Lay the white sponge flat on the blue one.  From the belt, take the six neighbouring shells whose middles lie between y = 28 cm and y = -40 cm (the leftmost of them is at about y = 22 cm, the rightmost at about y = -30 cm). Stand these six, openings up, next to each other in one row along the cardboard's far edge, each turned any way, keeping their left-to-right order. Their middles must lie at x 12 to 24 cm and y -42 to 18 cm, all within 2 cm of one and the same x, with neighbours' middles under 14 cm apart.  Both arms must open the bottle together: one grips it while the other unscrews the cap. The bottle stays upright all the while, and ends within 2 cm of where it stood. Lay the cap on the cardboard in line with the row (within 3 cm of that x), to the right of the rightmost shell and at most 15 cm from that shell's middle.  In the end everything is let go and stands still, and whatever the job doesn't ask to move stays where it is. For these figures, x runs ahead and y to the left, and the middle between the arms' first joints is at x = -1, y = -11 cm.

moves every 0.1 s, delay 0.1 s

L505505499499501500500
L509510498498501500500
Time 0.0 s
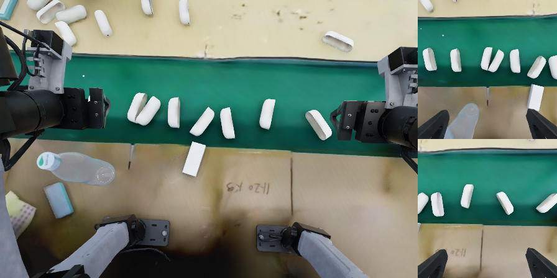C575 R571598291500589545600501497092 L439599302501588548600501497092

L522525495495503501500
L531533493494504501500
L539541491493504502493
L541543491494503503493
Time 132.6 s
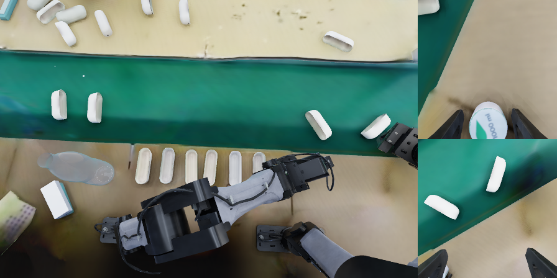C575 R614627284520592534584502446092 L569672273547587516533500406057

L493434504501496497500
L473431506500490497505
L458432508500484497505
L439440512499478498508
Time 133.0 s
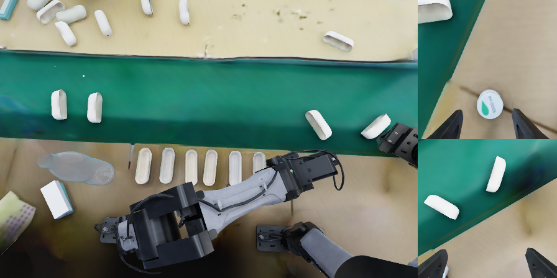C575 R614627284520592534584502446092 L566660273546587518536500407060

L424454514497474501506
L417464514495471503508
L416467513495471503506
L416467511495471503508
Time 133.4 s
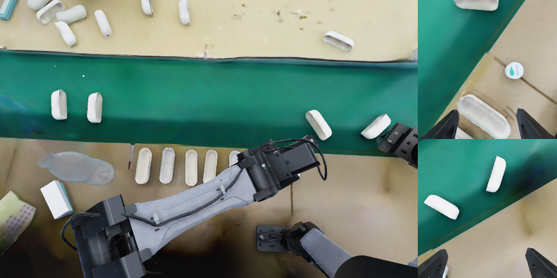C575 R614627284520592534584502446092 L546647279539588526557499418070

L415467510496471503505
L414467509496471503508
L413470507495471504506
L412472505495471505508
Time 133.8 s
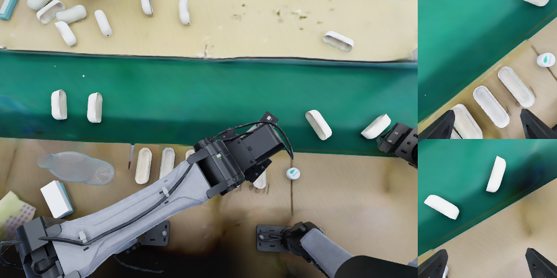C575 R614627284520592534584502446092 L523637286529590533578498438080

L412473504494472505505
L417474501494474505507
L424473500495476504505
L444474498497482503500
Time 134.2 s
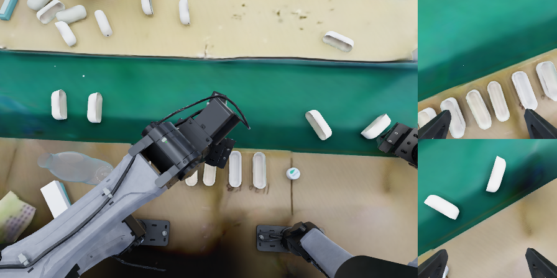C575 R614627284520592534584502446092 L497631291513593534593500464089

L459476496499487501500
L476482494501493500500
L485485493502496499500
L492486494503498499500
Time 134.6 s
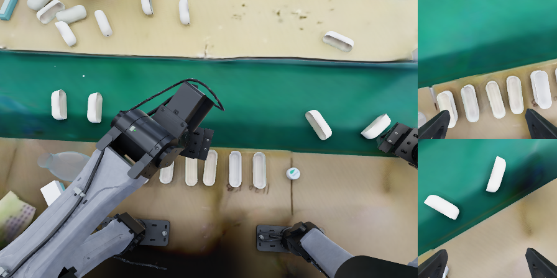C575 R614627284520592534584502446092 L486628293506595531597502476090

L493486496503498498500
L494486497503498498500
L494486497503498498500
L495487498503498498500
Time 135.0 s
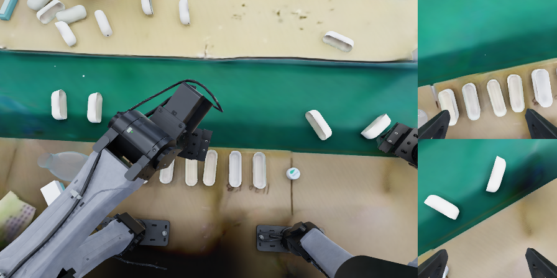C575 R614627284520592534584502446092 L485627292506595531597502476090

L497491499
L498496500
hold
hold
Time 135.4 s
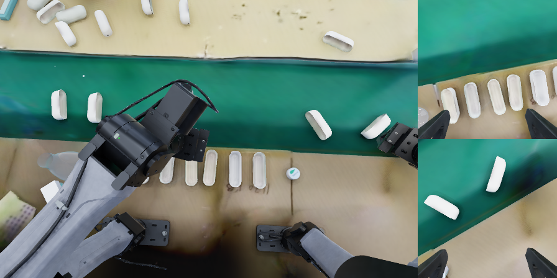C575 R614627284520592534584502446092 L484624291507594534598501478090

hold
hold
hold
hold
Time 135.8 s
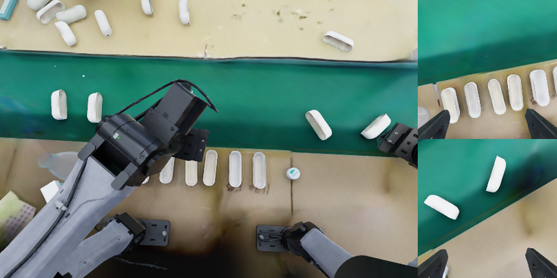C575 R614627284520592534584502446092 L484624291507594534598501478090

hold
hold
hold
hold
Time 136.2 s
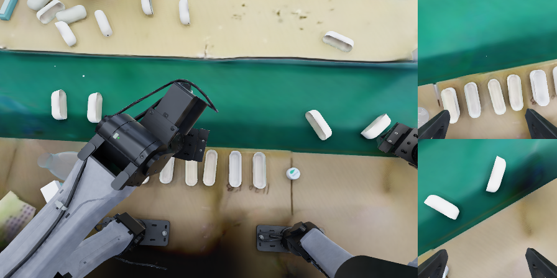C575 R614627284520592534584502446092 L484624292507594534598501478090

hold
hold
hold
hold
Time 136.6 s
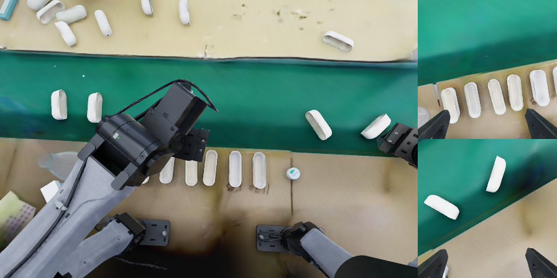C575 R614627284520592534584502446092 L484624292507594534598501478090

done
